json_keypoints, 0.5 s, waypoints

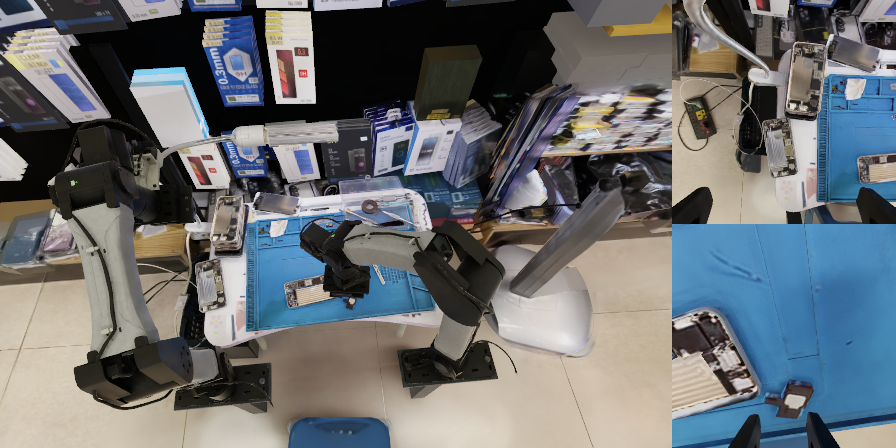R 179 -46 36, -3 -4 -100, -17 -99 4, 31. L 277 296 302, 44 -1 -90, 2 -100 3, 92. Camera -151 -7 920, 51 -3 -86, -9 -100 -2
{"right": {"points": [182.6, -41.1, 155.5, 183.0, -20.7, 34.6, 174.6, -70.8, 36.8]}, "left": {"points": [225.0, 297.4, 410.4, 278.5, 239.8, 303.9, 276.0, 351.7, 301.0]}}

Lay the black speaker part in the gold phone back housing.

{"right": {"points": [181.0, -58.6, 160.8, 190.5, -36.5, 40.6, 169.9, -81.8, 41.0]}, "left": {"points": [224.9, 297.3, 410.5, 278.5, 239.7, 304.0, 275.9, 351.6, 301.1]}}
